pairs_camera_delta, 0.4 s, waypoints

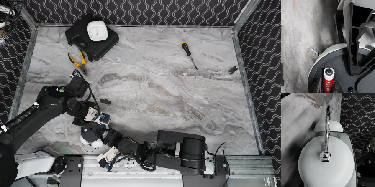R -164 173 794, -85 -30 44, -28 -45 -85, 53. L -190 117 786, 37 46 80, -29 88 -37, 21. Camera 852, 1 -37 -93

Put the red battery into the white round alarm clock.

R: rotation rx=+0.5 ry=+0.1 rz=-0.2 grip=-40 | L: position x=+1 y=-5 z=-18 rotation rx=+0.3 ry=-1.9 rz=+0.6 grip=-1
